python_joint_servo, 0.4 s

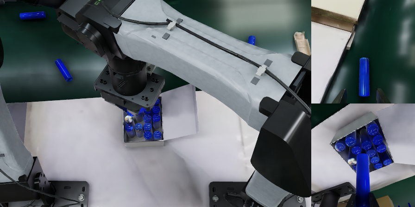R joints 53 102 90 -84 -10 77, 157 27 144, -21 2 -98, -41 -91 7, 17. L joints 5 127 89 -36 47 67, 471 151 41, 26 -71 -66, -93 -35 1, 39. Camera -21 -26 685, 33 2 -94, 1 -100 -2
right.servo_j([0.925, 1.777, 1.565, -1.471, -0.176, 1.341])
right.gripper.move(0.017)
left.servo_j([0.096, 2.217, 1.551, -0.622, 0.815, 1.174])
left.gripper.move(0.039)

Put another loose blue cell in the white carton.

right.servo_j([0.941, 1.787, 1.555, -1.472, -0.187, 1.364])
right.gripper.move(0.003)
left.servo_j([0.092, 2.225, 1.557, -0.622, 0.834, 1.179])
left.gripper.move(0.038)
